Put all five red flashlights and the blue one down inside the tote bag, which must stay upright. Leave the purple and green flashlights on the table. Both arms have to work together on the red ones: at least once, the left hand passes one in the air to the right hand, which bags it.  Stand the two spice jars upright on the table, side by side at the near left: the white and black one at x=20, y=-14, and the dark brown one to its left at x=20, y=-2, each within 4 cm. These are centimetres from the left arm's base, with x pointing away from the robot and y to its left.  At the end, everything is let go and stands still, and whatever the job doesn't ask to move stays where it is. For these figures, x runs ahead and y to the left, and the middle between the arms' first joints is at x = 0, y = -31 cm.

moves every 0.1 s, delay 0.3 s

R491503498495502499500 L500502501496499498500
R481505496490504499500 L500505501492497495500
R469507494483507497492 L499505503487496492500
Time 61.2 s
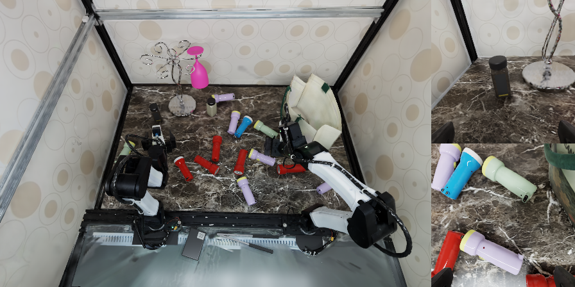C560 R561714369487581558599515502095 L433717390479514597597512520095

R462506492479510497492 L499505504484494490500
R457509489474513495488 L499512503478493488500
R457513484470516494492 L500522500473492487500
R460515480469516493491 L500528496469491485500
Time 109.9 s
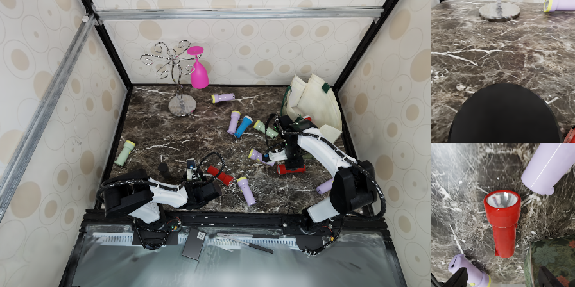C560 R577723353520598502494500600067 L472734353484541590599502517039

R502529500500498500500
R502532502500497500500
R502532505
R502532507
R503532506
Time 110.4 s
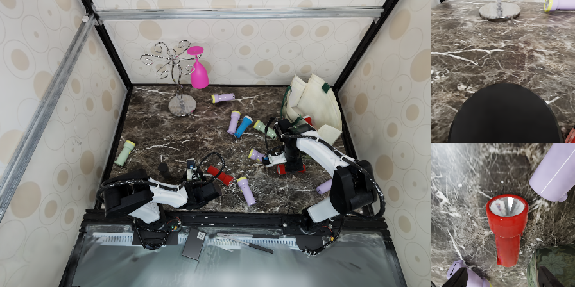C560 R578729352521598501493500600067 L472734353484541589599502517039

R503531506
R503525505
R502520505
R501513504
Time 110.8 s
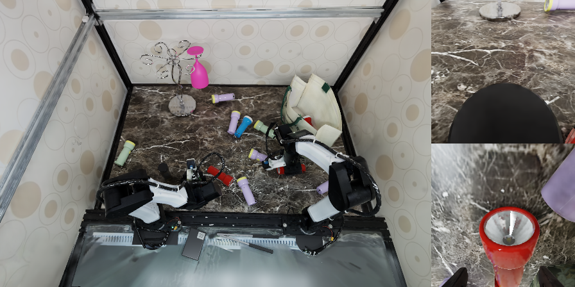C560 R579738352520598501492500600067 L472734353484542589599503517039

R500509503
R500507501
R501507499
R501507498
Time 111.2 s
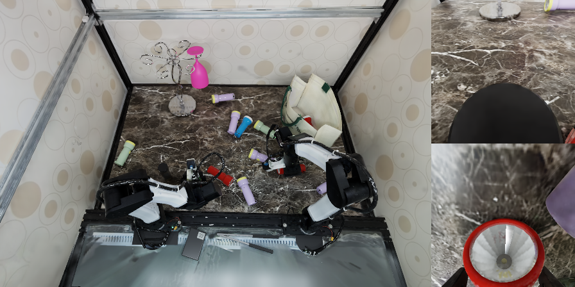C560 R580742354520598503492498600067 L472734353484542589599503517039

R501506497
R501505497
R501503498
hold
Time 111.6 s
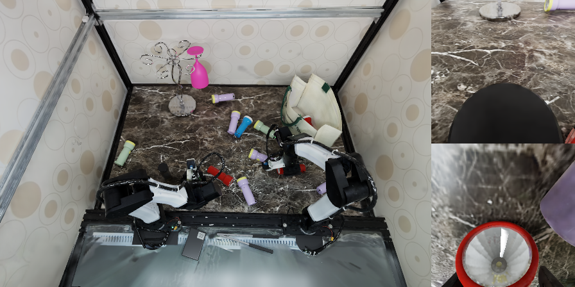C560 R580743354520598503491498600067 L472734353484542589599503517039

hold
hold
hold
R500500499500500500483 L501501501500500500504
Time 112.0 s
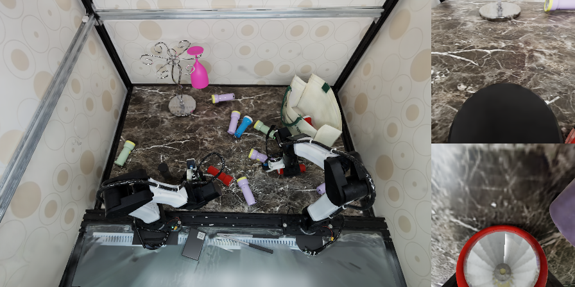C560 R580744354520598502491500600067 L472734353484542589599503517039

R500500499500500500483 L501503501
R500500500500500500471 L501503500500500499540
R500500500501500500479 L501503499500500500539
R500500501501500500460 L500503498500500500523
R499501500500500500464 L500503498
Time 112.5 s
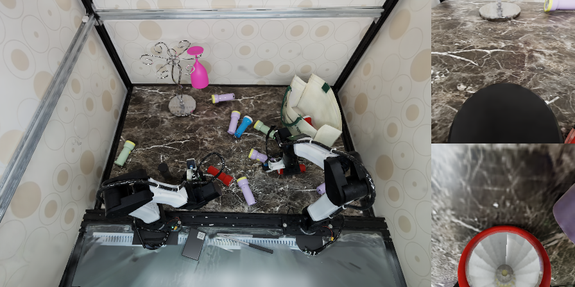C560 R580744353520598502491500600046 L472734353484541590599502517047

R498489500500500500464 L500495492
R497477500500500500464 L500487487
R497458500501502501490 L501477482
R495442503503503502490 L497471480500497501500
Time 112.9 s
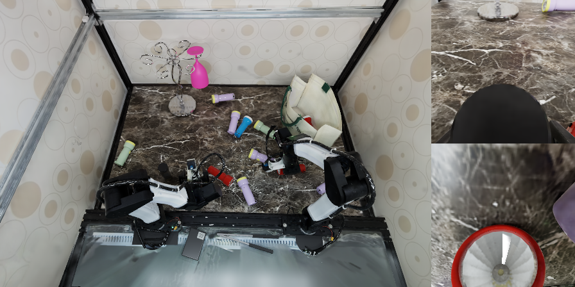C560 R580744353521598502491500600037 L473734352485541590599501516077

R498426505507510505490 L492468478500496504500
R502420504508517508490 L487465478499496505500
R508415503510525512490 L482459482499496506500
R512413504512531515490 L479454485499495506500
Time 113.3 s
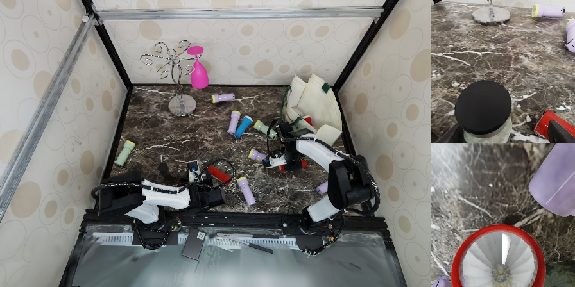C560 R580734355520598504492497600037 L478726347489542590599497514077

R513413504513534517490 L471450492497495506500
R511413505514535518490 L466450496495495507500
R510418507514536519490 L453450503491495507500
R509422510514537520490 L447451507488495507500
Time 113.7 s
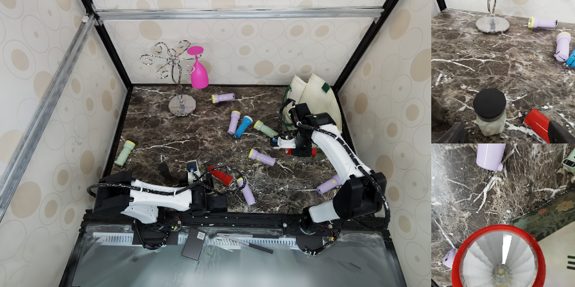C560 R582708361512598516516482597037 L478712342489542590599494515077

R510436518512537520490 L442454510485495509500
R510448525511537520490 L444456509483498510500
R511465533510537520490 L449467507482501511500
R511474538510536520490 L454477506482504510500
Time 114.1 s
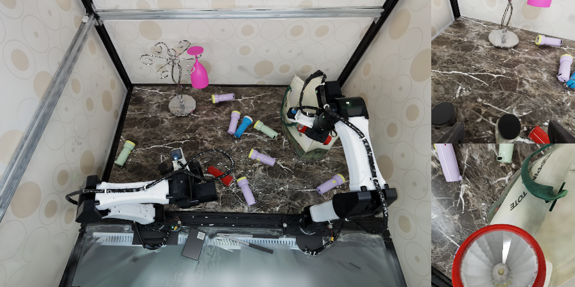C560 R588680366505595532551470580037 L466693344485545588597488523077

R511488546509535519490 L461492504483507509500
R512496553510534518490 L469500505485509506500
R510506555509530516490 L476510507487511503506
R510509556510527514490 L480515509490512501506
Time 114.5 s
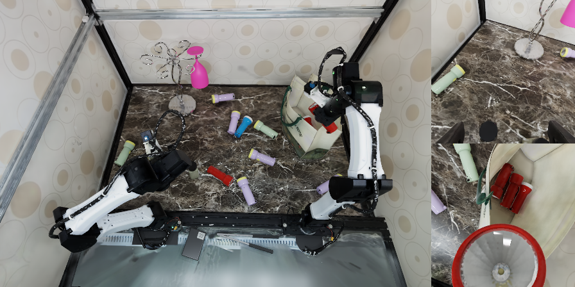C560 R594671377504592539580474554037 L446679348474554580594493534077

R508507550511522512490 L483524510493514500508
R506503545511518510490 L486527512495515499506
R504496535511513508490 L490528514498516498507
R502494529510510506490 L493526516501517498500
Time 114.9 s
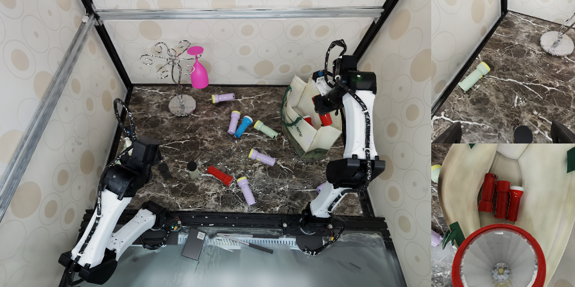C560 R599678390505593537594484528037 L430681348467562572591501541084

R500488521510507505490 L497523517503517498500
R500485516510505504490 L498518517505515498500
R499483513509503503490 L502510517506514499500
R499484512509502502490 L503505516507512499500
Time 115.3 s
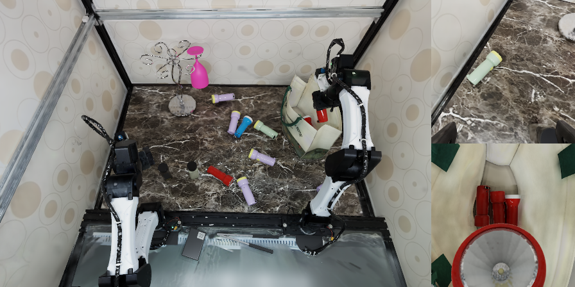C560 R601683398505592538598488516037 L420693347468568566591504540091

R499484512508502502490 L505498514507511500500
R499485511508502502490 L505496512506508500500
R499487510507502502490 L506494511505507500500
R499493507505501502490 L505495510505506499500
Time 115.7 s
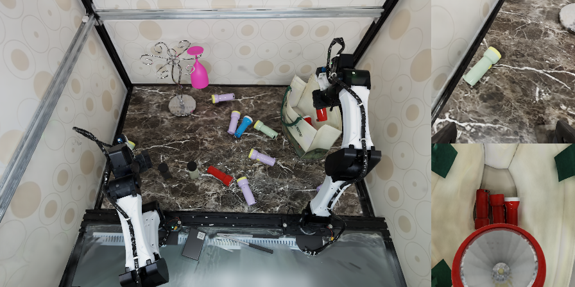C560 R601682399505592540598488514037 L418699349472568568594503535091

R500496503 L505496509505505499500
R500497501 L505496509505505499500
R500498499 L503497507504503499500
R500499498 L502498505502502499500
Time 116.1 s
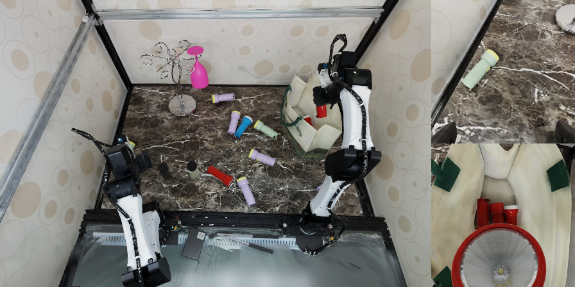C560 R601680401504589545599489512037 L418698349474567569595503532091

R500499498 L501498503
R500499498
R500499498
R500499498
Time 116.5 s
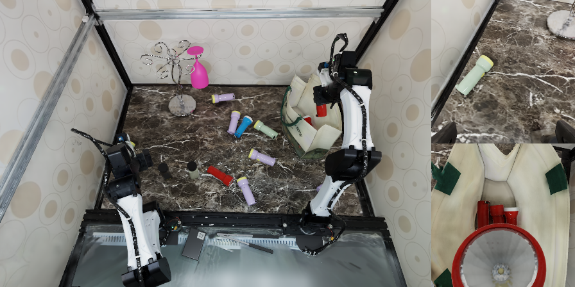C560 R601679402504589546599490512037 L420697351477565573596501529091

R500499498
R500499498
R500499498
R500499498
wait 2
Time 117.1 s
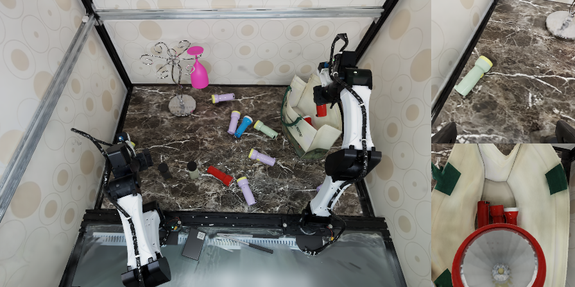C560 R601679402504589546599490512037 L420698352478565573596501529091

hold
R500502499
R500502499
R500514501496500500490
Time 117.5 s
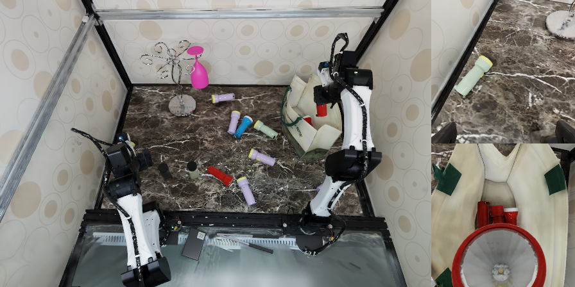C560 R601679402504589546599490512037 L420698352478565573596501529091

R500524503493500501490
R500541506489501503490
R499555510485501504490
R500575513480502505490
R500587514477503505490
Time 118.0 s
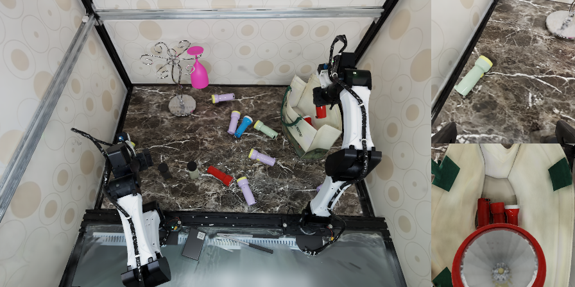C560 R600681401503590543599490512037 L420698352478565573596501529091

R504588505476504500490
R507582497476504494490
R511569488479504488490
R515559485481504484490
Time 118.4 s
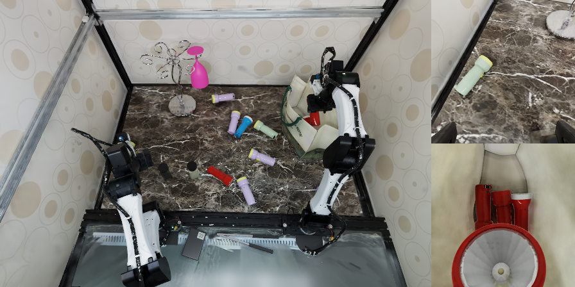C560 R601702403500597525599497512037 L420698352478565573596501529091

R514548484485503485490
R511542485489502488490
R509535487492501492490
R508529490495501494490
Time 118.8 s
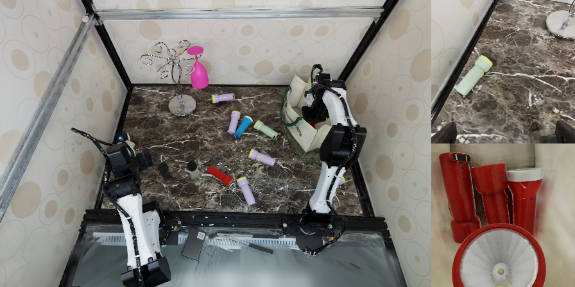C560 R604721400507600506599492509036 L420697352478565573596501529091

R506518496498500496490
R504512498499500497490
R503506499499500497519
R503504498498500497519
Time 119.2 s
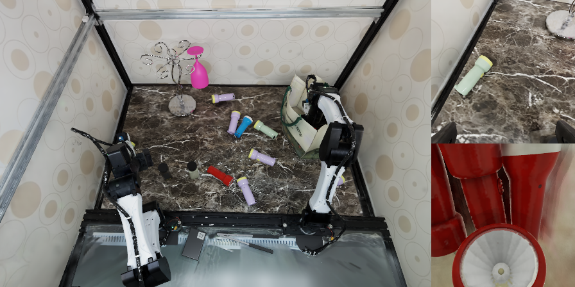C560 R606731395513599499599487509035 L420697352478565573596501529091

R503503497498500497518
R502504496497500497500
R502504496497500498500
R502504495497500498500
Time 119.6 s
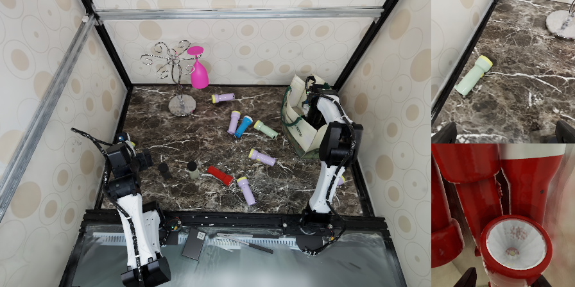C560 R606732396514599500599486509051 L420697352478565573596501529091

R502504495497500498500
R501504495497500499500
R500504495497500499500
R499504496
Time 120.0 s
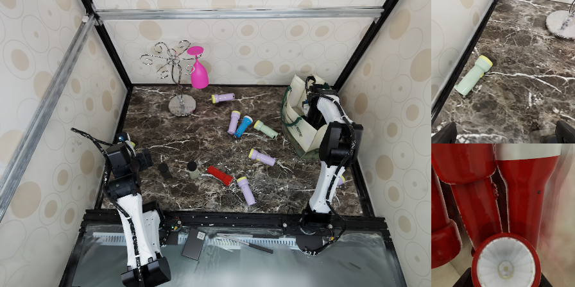C560 R607732396515599500598485509052 L420697352478565573596501529091

R499504496
R499503498
R499503499
R499503500
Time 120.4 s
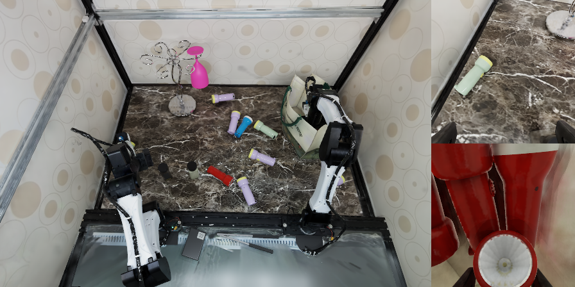C560 R608732396516599499598484509052 L420697352478565573596501529091

R499503500
R499503501
R499502501
hold
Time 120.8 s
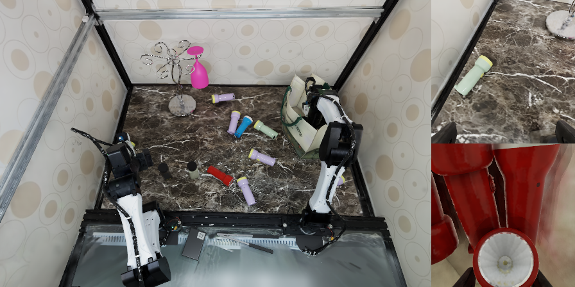C560 R608733395516599498598484509052 L420697352478565573596501529091

hold
hold
hold
hold
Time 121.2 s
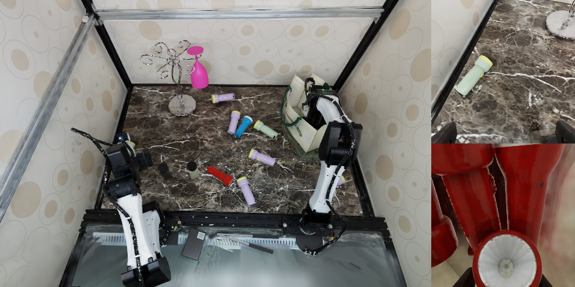C560 R607733395516599497598484510052 L420697352478565573596501529091

R496488506503500503500
R493477511506500506500
R488460518511499511500
R484448523514499515500
R484431520518498515500
R484418516521497514500
R488409504523496509500
R493402496525495504500
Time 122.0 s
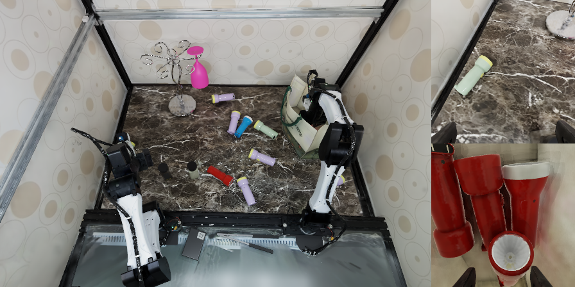C560 R604725401509599506599491509052 L420697352478565573596501529091

R495409488524495500500
R494419485522496498500
R487438480517496498500
R479452477514497497500
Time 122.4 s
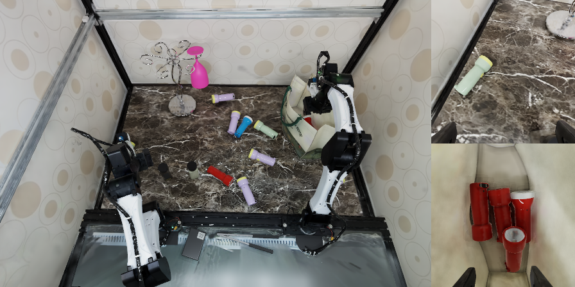C560 R601701404502596527599495509052 L420697352478565573596501529091

R466468470510497498500
R458479463507499499500
R450488458506500500500
R445492456506500500500
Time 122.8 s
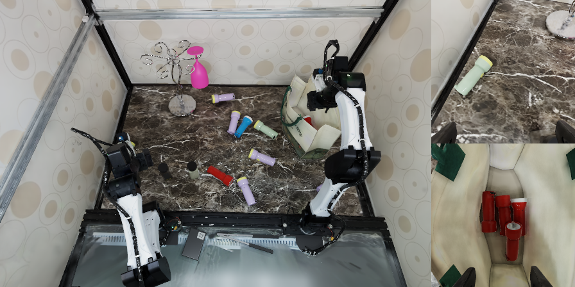C560 R595684397503591540599491512052 L420697352478565573596501529091

R441501455505497501500
R441507458505495502500
R442517462504492503506
R442522466503489504506
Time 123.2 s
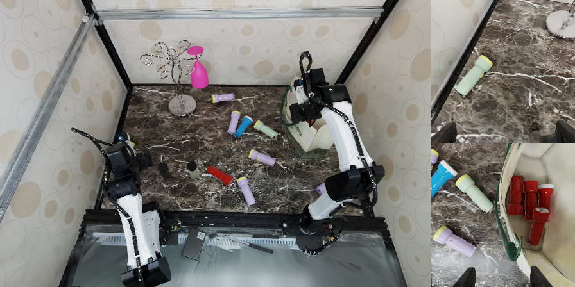C560 R575684382502592539597489520052 L420697352478565573596501529091

R441526469503485505506
R439528471502483506500
R437530473502480507505
R435532473501479509500
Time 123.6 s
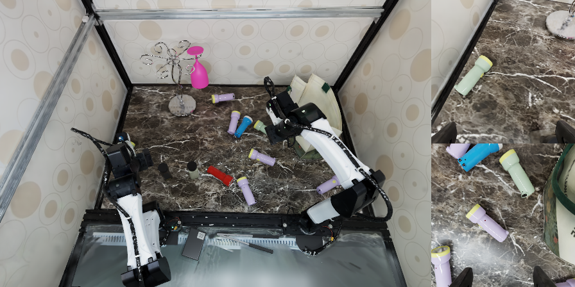C560 R554694367497594535593490536058 L420697352478565573596501529091

R434534475500478509505
R433536475498478509500
R438532479498479509500
R443527481499480509500
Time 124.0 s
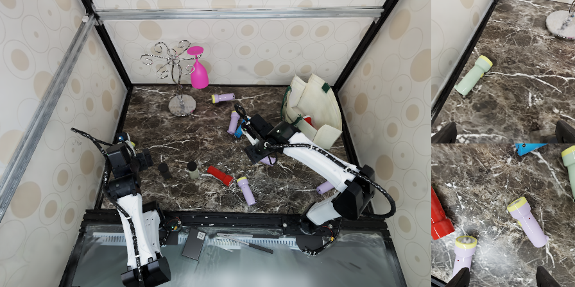C560 R535707355488595529582492557064 L420697352478565573596501529091

R452520485500483509500
R459515487500485508500
R469509492500489507505
R476505495500491506505
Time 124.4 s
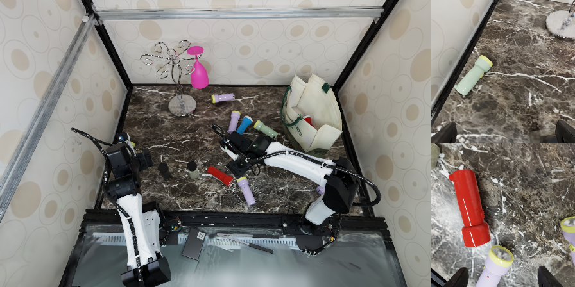C560 R518720347481596521568498573066 L420697352478565573596501529091

R484500499501494505500
R488497500501496505500
R491495501501497505500
R492495501501497505500
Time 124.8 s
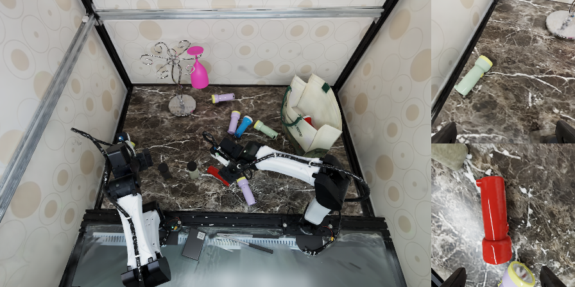C560 R510725344477596518561500579070 L420697352478565573596501529091

R492495501501497504500
R493495501501497504500
R494495501501498503500
R496496501501498503500
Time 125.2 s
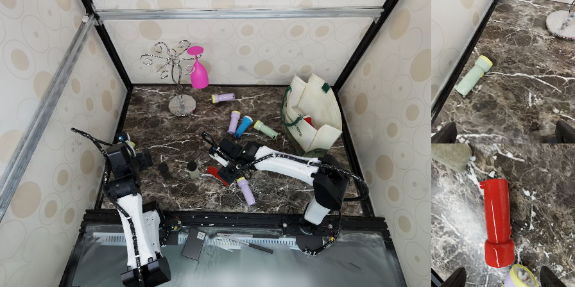C560 R509725343476595517560501580070 L420697352478565573596501529091

R497497501
R499497501
R500498500
R501498500
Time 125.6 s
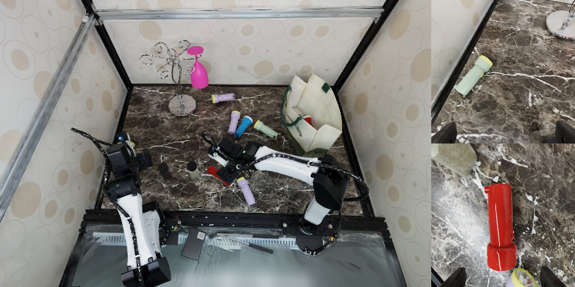C560 R508724344473595517559502581070 L420697352478565573596501529091

R502498500
R502498500
R502498500
hold
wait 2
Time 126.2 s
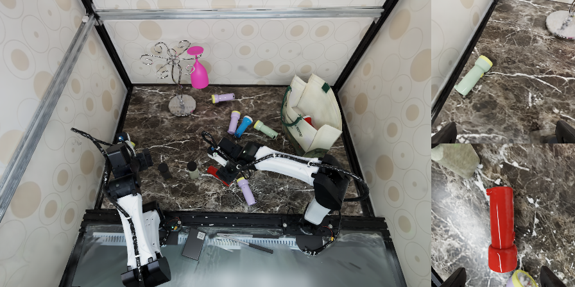C560 R507724344472594518558502581070 L420697352478565573596501529091

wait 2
R498510501
R494520502
R491528504
R487534506
